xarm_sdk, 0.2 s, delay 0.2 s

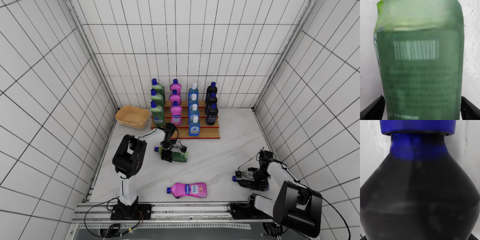R 141 -352 16, 0 5 -100, 98 -18 -1, 69. L 315 111 29, -1 -22 -98, -98 17 -3, 91. Camera -120 54 889, 64 0 -76, 0 -100 -1
right.set_servo_cartesian([140.5, -352.2, 15.8, -179.5, -2.7, 79.5])
right.set_gripper_position(641)
left.set_servo_cartesian([315.3, 111.1, 28.7, -178.0, -12.6, -100.4])
left.set_gripper_position(838)

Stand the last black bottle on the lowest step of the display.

right.set_servo_cartesian([153.6, -352.6, 79.3, -183.9, -3.1, 78.3])
right.set_gripper_position(511)
left.set_servo_cartesian([310.2, 124.0, 76.5, -179.6, -11.2, -99.5])
left.set_gripper_position(850)
